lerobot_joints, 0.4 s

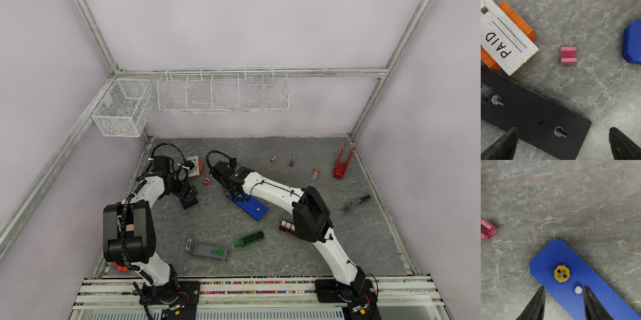R joints 52 134 118 -52 24 44, 384 83 79, 52 3 -85, 7 -100 1, 39. L joints 7 94 60 -31 21 35, 378 285 78, 42 -31 -85, -56 -83 3, 89. Camera -118 54 881, 63 0 -78, -1 -100 -1
{"right_j1.pos": 52.3, "right_j2.pos": 134.1, "right_j3.pos": 117.7, "right_j4.pos": -51.8, "right_j5.pos": 23.7, "right_j6.pos": 43.5, "right_grip.pos": 42, "left_j1.pos": 6.7, "left_j2.pos": 94.5, "left_j3.pos": 60.4, "left_j4.pos": -31.1, "left_j5.pos": 21.5, "left_j6.pos": 35.1, "left_grip.pos": 97}

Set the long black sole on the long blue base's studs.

{"right_j1.pos": 52.4, "right_j2.pos": 135.0, "right_j3.pos": 117.9, "right_j4.pos": -52.1, "right_j5.pos": 23.2, "right_j6.pos": 43.3, "right_grip.pos": 44, "left_j1.pos": 5.0, "left_j2.pos": 100.8, "left_j3.pos": 72.8, "left_j4.pos": -42.8, "left_j5.pos": 10.9, "left_j6.pos": 15.5, "left_grip.pos": 98}
